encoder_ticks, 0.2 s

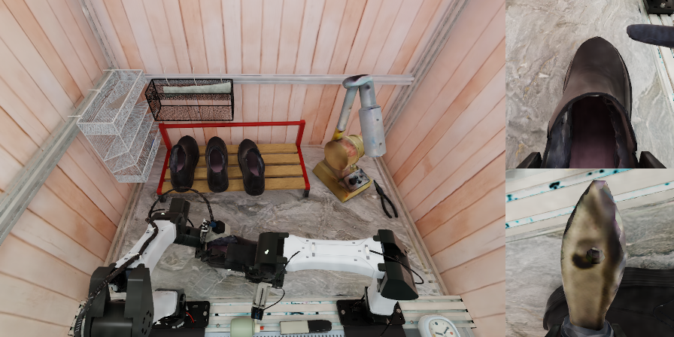R joints 80 106 90 -74 7 -87, 82 33 125, 11 -1 -99, 23 97 2, 33. L joints -2 73 38 -52 58 84, 181 155 118, 1 -85 -53, -100 -2 3, 67. Camera -120 78 871, 64 -2 -77, -1 -100 1
2953,3251,3070,1209,2129,1060,33,2022,2877,2477,1461,2704,3001,67

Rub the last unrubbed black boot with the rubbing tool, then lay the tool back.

2971,3325,3229,1175,2265,963,0,2016,2878,2465,1471,2685,3013,26
